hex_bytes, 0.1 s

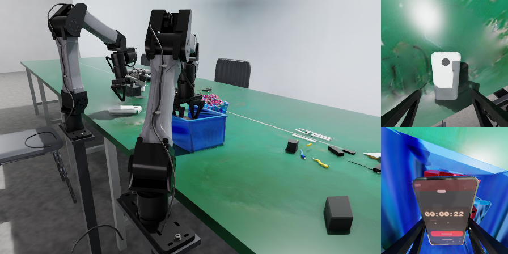R -14 291 858, 0 100 -1, 71 0 71, 74. L -301 281 1172, 12 99 -1, -6 0 -100, 92. Camera 361, 0 35 94, 100 0 0

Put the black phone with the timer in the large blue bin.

800800800800800800A4A800800800800800800002
